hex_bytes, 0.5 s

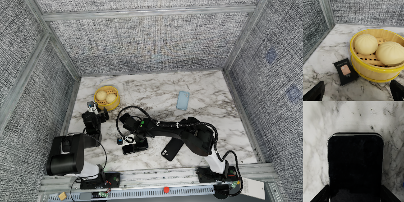R -114 890 289, -31 95 -8, -23 1 97, 71. L -356 822 478, -25 36 90, 97 4 26, 94. Camera 921, -2 83 55, 100 3 0

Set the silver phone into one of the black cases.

8017F87EE7F47F08125E5800800800800800800000
